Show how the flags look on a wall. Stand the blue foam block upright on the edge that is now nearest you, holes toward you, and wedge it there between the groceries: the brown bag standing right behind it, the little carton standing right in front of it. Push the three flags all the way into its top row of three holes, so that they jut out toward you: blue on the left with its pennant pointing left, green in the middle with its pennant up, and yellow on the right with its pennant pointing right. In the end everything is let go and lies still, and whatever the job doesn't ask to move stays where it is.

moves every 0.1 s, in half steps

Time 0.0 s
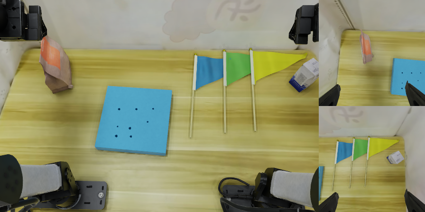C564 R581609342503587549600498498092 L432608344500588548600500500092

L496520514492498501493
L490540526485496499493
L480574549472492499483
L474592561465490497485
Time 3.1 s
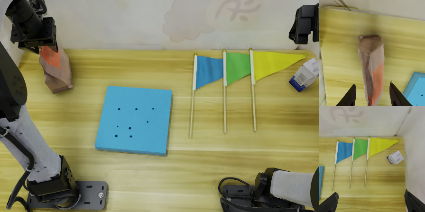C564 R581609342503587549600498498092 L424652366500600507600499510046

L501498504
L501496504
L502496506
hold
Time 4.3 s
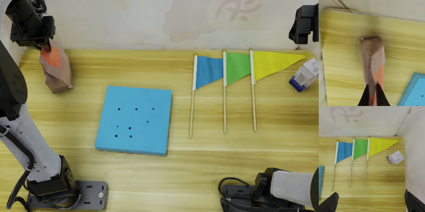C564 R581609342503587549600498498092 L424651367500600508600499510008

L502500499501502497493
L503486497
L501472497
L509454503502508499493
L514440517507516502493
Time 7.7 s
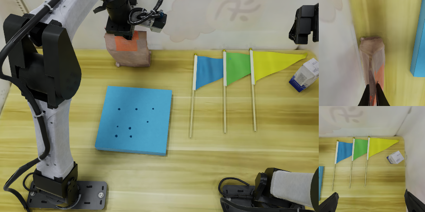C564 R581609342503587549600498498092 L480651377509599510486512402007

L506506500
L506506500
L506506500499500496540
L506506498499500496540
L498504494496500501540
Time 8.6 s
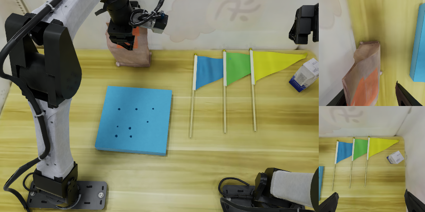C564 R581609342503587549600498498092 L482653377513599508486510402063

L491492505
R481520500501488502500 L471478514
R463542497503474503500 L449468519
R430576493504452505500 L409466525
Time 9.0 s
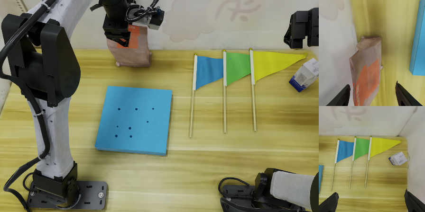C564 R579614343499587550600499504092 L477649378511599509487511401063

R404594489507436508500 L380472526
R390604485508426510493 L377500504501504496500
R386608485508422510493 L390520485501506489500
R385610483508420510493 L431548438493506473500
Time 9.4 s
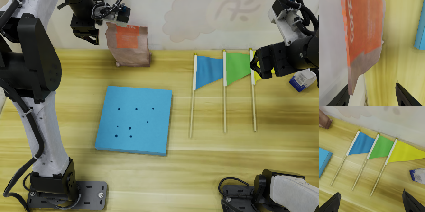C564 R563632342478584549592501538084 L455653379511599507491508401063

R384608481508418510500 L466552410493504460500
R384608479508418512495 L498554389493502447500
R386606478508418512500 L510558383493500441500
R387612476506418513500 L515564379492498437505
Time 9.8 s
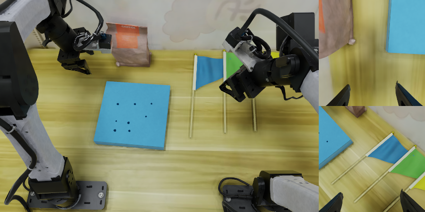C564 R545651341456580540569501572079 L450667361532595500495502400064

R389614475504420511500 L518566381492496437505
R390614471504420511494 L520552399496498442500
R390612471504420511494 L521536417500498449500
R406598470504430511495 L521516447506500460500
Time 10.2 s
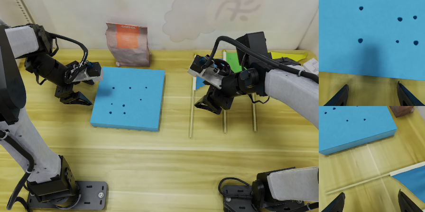C564 R528670340441578521535501594073 L450679344554584494499494400068

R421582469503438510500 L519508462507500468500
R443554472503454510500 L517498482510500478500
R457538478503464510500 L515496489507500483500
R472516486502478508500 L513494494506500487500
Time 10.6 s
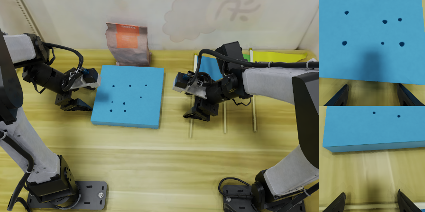C564 R520680337436576508513501599071 L451680342561579496499496400068

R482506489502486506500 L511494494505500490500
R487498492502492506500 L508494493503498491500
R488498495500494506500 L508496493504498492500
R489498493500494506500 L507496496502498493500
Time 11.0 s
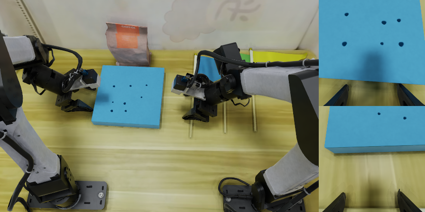C564 R519681337435576507510500599071 L451680341563578497499497400068

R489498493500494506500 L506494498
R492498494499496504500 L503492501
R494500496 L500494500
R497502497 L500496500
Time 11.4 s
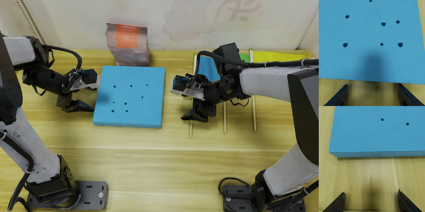C564 R518680336433574506508500600071 L452679341564576497499497400068

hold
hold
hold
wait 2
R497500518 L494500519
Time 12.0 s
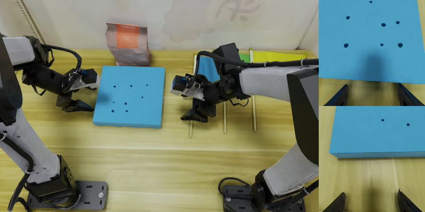C564 R517680336433574505508501600071 L452679341564576498499498400068

R493500536500498500500 L487500538501498502500
R485494570 L481500559
R480488593505496503500 L478506568498496501500
R484488592507496502500 L479512564496494499500
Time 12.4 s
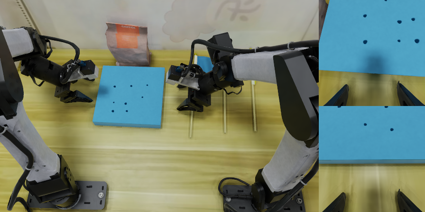C564 R514681346433574504506501600071 L449678350564577501499501400068

R487490578505496503500 L479510559496494499500
R493490557 L484510547496494499500
R498490545 L488510540496494499500
R504490530 L492510526493494498500
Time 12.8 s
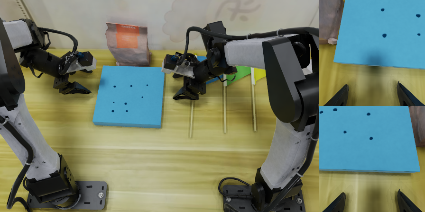C564 R512681354433574503504500600071 L447678356563578502500503400068

R507492521 L495510516493496498500
R509492514 L497510509493496498500
R509494514 L496510508493496498500
R509494514 L496510508493496498500
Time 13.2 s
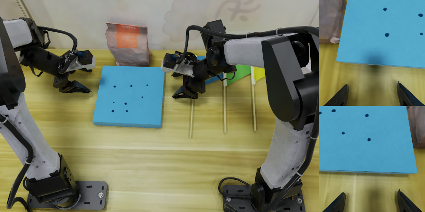C564 R511681354432574503503500600071 L447678357563577502501502400068

R509494514 L496510508493496498500
R508494512 L498508507496496499500
R506496506 L499504504
R503498503
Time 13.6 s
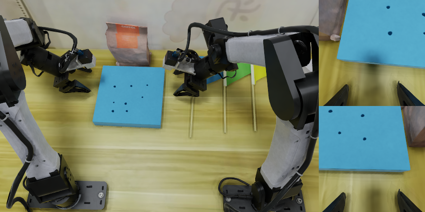C564 R512680356432574504505499600071 L447679358564577501503500400068

hold
hold
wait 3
R488504502 L508502499500506500500
R476506504 L516504499500510500500
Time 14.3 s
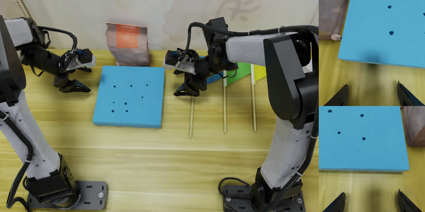C564 R512680356432574504505499600071 L446679358564577501503499400068

R467506502 L528506497500514500500
R463504502 L538506494500516500500
R468502498 L534504493502516499500
R473502500 L530502495502512499500
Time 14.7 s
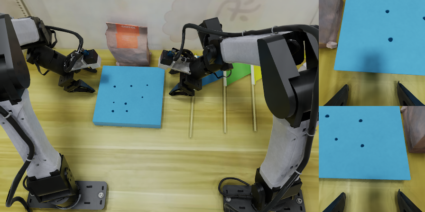C564 R509681357432573503505500600071 L450680358564577498498499400068

R475502502 L526502496502508499500
R473502502 L528500495502506499500
R475502500 L530500495
R475504500 L529500491
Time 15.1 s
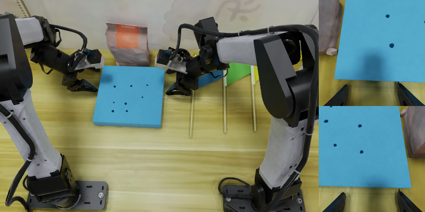C564 R506680357431573503505500600071 L453680359564577498496500400068

R475504500 L530500488
R479504500 L527500485
R480502498 L522498484
R482502495 L520498483
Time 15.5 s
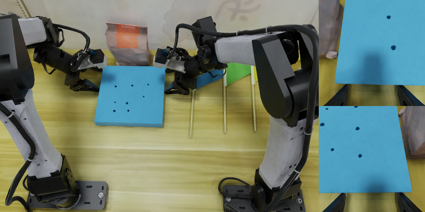C564 R506681358432573504506500600071 L454681359564577498497499400068

R481502494 L518496484
R481502494 L518496484
R481502494 L518496484
R483502493 L517496486
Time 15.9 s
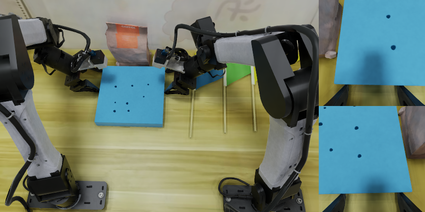C564 R505681358433574505507499600071 L454681359563578498497500400068

R483500493 L515494489
R485500492 L516496491
R485498492 L516496493498502494500
R485498492 L517496494498502494500
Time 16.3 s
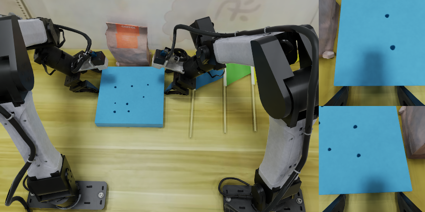C564 R505681358434575505507499600071 L454681358562579498496500400068

R485498492 L515496495498502494500
R485498492 L515496495498502494500
R485498492 L515496495498502494500
R485498492 L515494495498502494500
R485498492 L515494495498502492500
R485498492 L516494497498502492500
R485498492 L516494497498502492500
R485498492 L516496497498502492500
R484484495506498504500 L514482498504502492500
R484470495511498503500 L515468499510502492500
R482446497526498502500 L514446504527504491500
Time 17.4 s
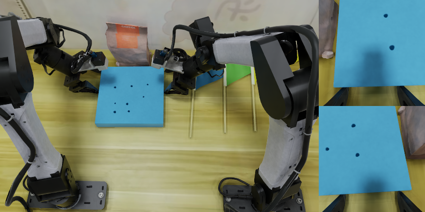C564 R505681359435576508507495600071 L454680357560580499496502400068

R482422497539500502500 L514426512541504489500
R482408502547500503500 L513420519548506486500
R482406502548498505500 L513422519551508483500
R480414498548498505500 L513430515549508482500
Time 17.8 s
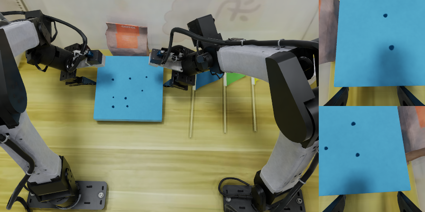C564 R505671361438573528508471595071 L453670361559578519494527404068

R481420494547496503500 L514434510548508480500
R481424494547496503500 L514434510548510480500
R482424495549496503500 L513436508548510480500
R483428493549496503500 L515438508549512482500
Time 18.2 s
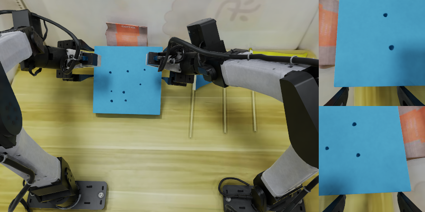C564 R504663363439564547508446584071 L453663364561570538493552415068

R483430493549496503500 L515440506549512482500
R482434491549494503500 L514442504547514483500
R482438491549494501500 L515446501547514483500
R484444489548494499500 L515452499547514483500
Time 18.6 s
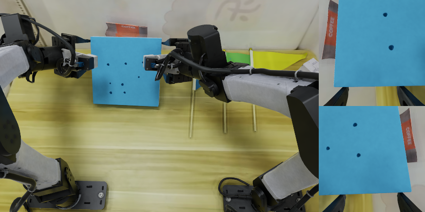C564 R503655365441550563508426566071 L452656367562556555492574433068

R484446489548494499500 L516454497545514483500
R484452489550494498500 L515460495543514484500
R486456488550494498500 L515464495543516484500
R485464486549492497500 L515472493541516484500
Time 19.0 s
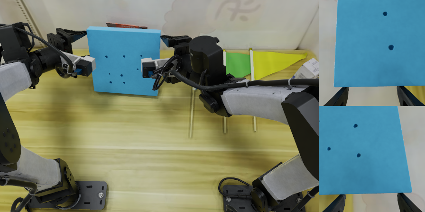C564 R502649366442531576508410543071 L451650370565536567492591459068

R484474489547492495500 L514482491537516486500
R482488491546494493500 L513496489534516487500
R481496487544494492500 L512510492530516488500
R480506485543492490500 L511522490527516487500
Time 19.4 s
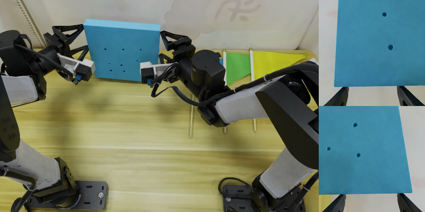C564 R502645368445508583508401515071 L451644372567513573491599490068

R478508484542492488500 L510526492527516487500
R477510482528490489500 L509530489508514487500
R476510478511488488500 L509534489490512489500
R477500476506486492500 L509518489489512493500
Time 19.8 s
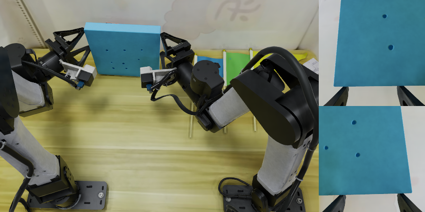C564 R503646369447499585505400502071 L452647372569503573495600501068

R475496475504486494500 L508510491494510496500
R475498475504484494500 L508510491494510496500
R475498475505484496500 L506510492495510497500
R475498476503484497500 L508508493497510497500
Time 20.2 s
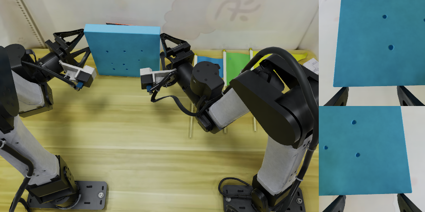C564 R503646369447498585504400500071 L451648372569504572496600499068

R477498480501486497500 L509504495497508499500
R477498482501486497500 L507504496497506499500
R477496482500486500500 L507502496500506500500
R477496482500486500500 L509502495500506500500
R477496482500486500500 L509502495500506500500
R477496482500486500500 L509502495500506500500
R477496482500486500500 L509502495500506500500
R477496482500486500500 L509502495500506500500
R477496482500486500500 L509502495500506500500
R477496482500486500500 L509502495500506500500
R477496488500486500500 L509502501500508500500
R479496492500488500500 L509502508500508500500
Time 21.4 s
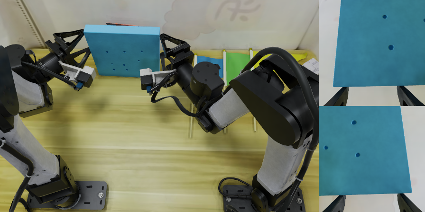C564 R502646369447499585503400500071 L451648372570504572497600498068

R478496497502488499500 L511500513500508500500
R479494499502488499500 L509496516502508499500
R479498499503488501500 L510500511503508501500
R481500500503490501500 L511504507503508501500
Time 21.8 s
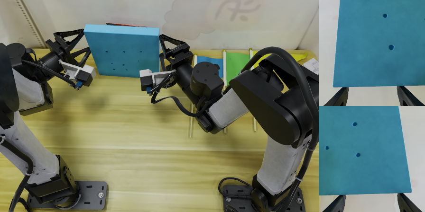C564 R502647368446499584502400500071 L451649373570504571497600497068

R481500500501490502500 L512500505503506501500
R481498500501490502500 L512500505503506501500
R481498500501490502500 L512500505503506501500
R483498499501490502500 L512500505501506502500
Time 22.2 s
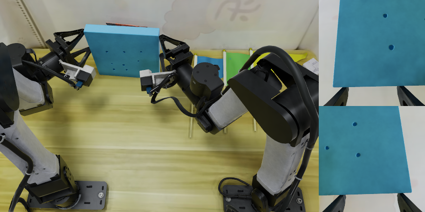C564 R502647368446498584503400500071 L451649373570504571497600498068

R481498500500490500500 L512500505501506502500
R481498500500490500500 L512500505503506501500
R483496499501490502500 L512500505503506501500
R483496499501490502500 L512500505501506502500
R481498500501490502500 L512500505501506502500
R481498500500490500500 L512498505503506501500
R483498499500490500500 L512498505503506501500
R483496499501490502500 L512500505503506501500
R483496499501490502500 L511500503503506501500
R489498499500490500500 L506500504501506502500
R494498502500490500500 L499500504501506502500
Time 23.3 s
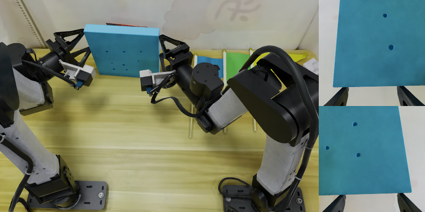C564 R502647368446498584502400500071 L451649373570504571497600498068

R501498502500490500500 L494498506503506501500
R507496502501490502500 L487500504503506501500
R527498500499494503500 L470502505500504500500
R550498498497500505500 L452502507496502499500
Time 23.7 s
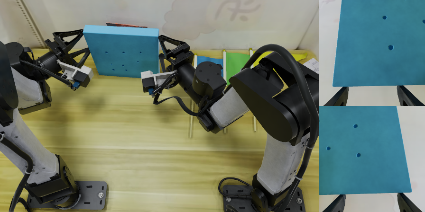C564 R502647367441498581502400499071 L451649372574504567498600497068

R583496496485518520500 L447516505477494493494
R611490499476538535500 L446524501462484487494
R638478510468558550500 L442518498456474487489
R657480516462572559500 L439510499455468491492
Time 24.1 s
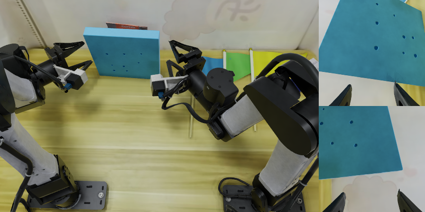C564 R510647363445501584515402511071 L449657367577514562513592463057

R670484518460582564500 L439514499451466493488
R675482514461588567500 L435522502450466495492
R678484511464590571500 L433518513459468503491
R681482508470592571500 L433512520470470510495
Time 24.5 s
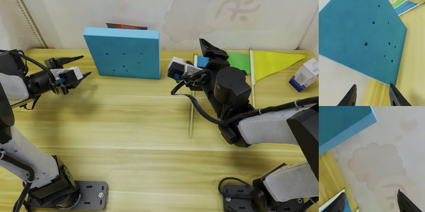C564 R528646363471513595545414525071 L448662360577526558529568432043

R682486502477594571500 L436506523482474516500
R680490498482594569500 L438504524489476518500
R679490494491596568500 L442500527499480521500
R677486493496596566500 L446496528506482523500
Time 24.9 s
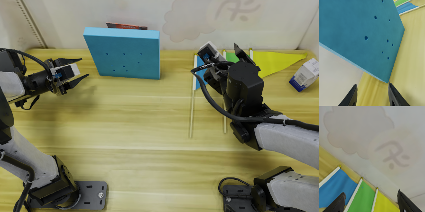C564 R548649361501527596574435517071 L447664360576530558533559426042

R672482492504598564500 L448496527508484525500
R671478490512600561500 L448496527508484525500
R670484487519604557505 L448496527508484525500
R670488480522604554500 L448496527507482523500
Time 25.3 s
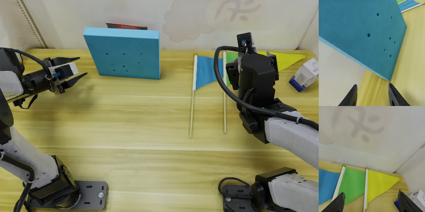C564 R568650361530535589590459486074 L445663361574531560533561428042

R669494476523606551500 L459498522505486522500
R668502473524606547500 L473502513503490516500
R655500471526600540500 L482504510501494510500
R642496471524594534500 L490506503499496504500
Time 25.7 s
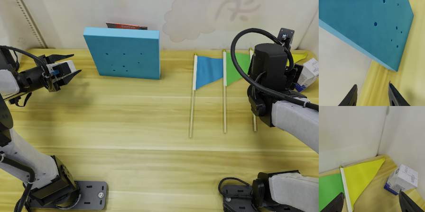C564 R587654359555544572583481448075 L441663363569535563531565430042

R623492470523582526500 L497502503
R609486473523572520500
R594486472519560513505
R584486473515554508505
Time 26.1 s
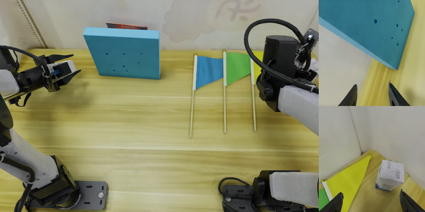C564 R597656358564549559570496428079 L440663363568536564531565430042

R569484473511542501500
R559482474509536495500
R553480474506530492500
R551480475503528491500
